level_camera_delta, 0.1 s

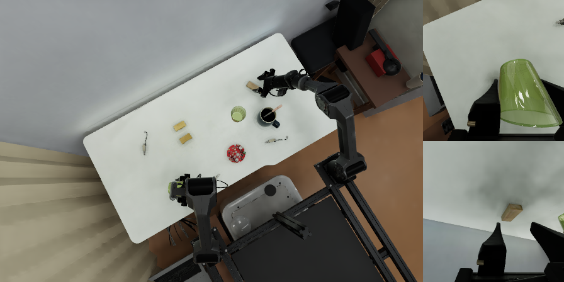R 229 1205 457, -54 82 20, -35 0 -94, 62. L -163 1230 -47, -64 76 6, 9 0 100, 69. Camera 1258, 0 99 15, 100 0 0

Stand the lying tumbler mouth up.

R500500500500500500499 L499498500501499499459
